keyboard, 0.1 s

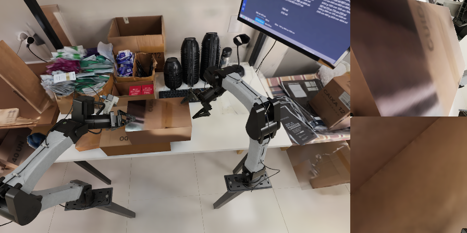R 47 666 477, -80 47 -36, 59 71 -38, 92. L -218 649 412, 82 47 34, 56 -77 -29, 92. Camera 907, -2 83 55, 100 3 0

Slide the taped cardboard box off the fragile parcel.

R> r1
